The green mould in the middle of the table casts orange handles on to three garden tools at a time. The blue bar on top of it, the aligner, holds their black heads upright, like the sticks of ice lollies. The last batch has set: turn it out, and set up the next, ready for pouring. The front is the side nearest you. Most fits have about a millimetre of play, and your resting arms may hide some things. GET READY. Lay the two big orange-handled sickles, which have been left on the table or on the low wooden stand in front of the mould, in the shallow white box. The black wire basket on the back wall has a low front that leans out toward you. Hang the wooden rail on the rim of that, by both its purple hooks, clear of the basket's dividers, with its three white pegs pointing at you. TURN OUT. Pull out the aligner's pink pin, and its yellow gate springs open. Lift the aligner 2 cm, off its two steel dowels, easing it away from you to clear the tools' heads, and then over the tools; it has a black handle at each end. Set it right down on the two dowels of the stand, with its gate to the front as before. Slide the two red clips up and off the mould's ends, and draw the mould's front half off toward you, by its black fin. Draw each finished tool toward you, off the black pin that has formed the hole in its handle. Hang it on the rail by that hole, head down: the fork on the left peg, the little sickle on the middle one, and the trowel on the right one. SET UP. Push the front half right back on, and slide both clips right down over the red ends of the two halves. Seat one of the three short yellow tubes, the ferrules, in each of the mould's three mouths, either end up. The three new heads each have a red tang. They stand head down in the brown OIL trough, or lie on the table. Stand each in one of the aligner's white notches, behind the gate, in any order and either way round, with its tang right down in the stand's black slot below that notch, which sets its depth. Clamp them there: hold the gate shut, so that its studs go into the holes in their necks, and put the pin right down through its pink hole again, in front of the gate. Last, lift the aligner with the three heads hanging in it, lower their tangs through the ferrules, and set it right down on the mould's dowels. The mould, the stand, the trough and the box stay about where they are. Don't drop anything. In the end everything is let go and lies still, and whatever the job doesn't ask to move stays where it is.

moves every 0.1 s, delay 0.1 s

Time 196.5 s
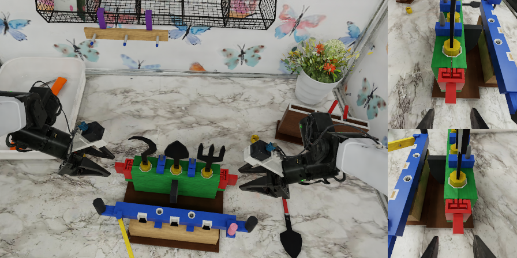C553 R540650328418557507508500600041 L467650335581558493491500400042

R492504506 L510503502
R491505504 L510504501
R491506504 L510504500
R492506505 L510503501
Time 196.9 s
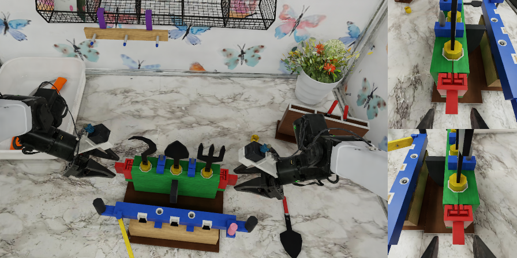C553 R538652329418557507508500600041 L470652335581558493492500400042

R492506505 L510503501
R494505504 L509501501
R496503504 L507501501
R498502504 L505499501
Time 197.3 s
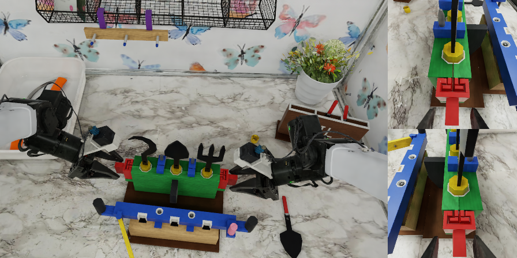C553 R536653329418557507508500600041 L472653336581558493492500400042

R499502503 L504499501
R499502502 L504499500
R499502502 L504499500
R499502502 L503499499
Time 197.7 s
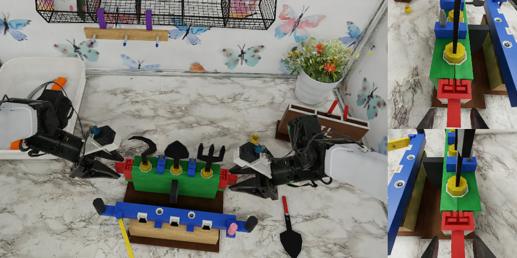C553 R536653330418556507509500600041 L472653336581558494492500400042

R499501502 L504499499
R499501502 L503499499
R499502502 L503499499
R499501502 L503499499
R499501502 L504499499
R499502502 L504499499
R499501502 L503499499
R499501502 L502499500
R499502502 L502499500
R499501502 L502499500
R499502502 L502499500
R499502502 L502499500
R499501502 L502499500
R499502502 L502499500
R499502502 L502499500
R499502502
R499501502
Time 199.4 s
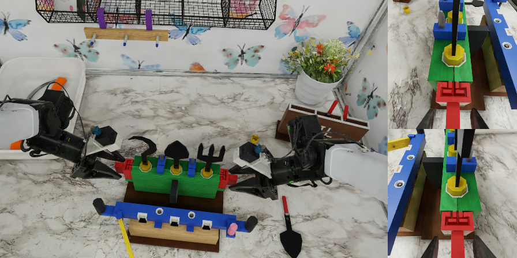C553 R535653330418556508509499600041 L473653336581558493491500400042

R499502502
R500502502
R500502502
R500502502
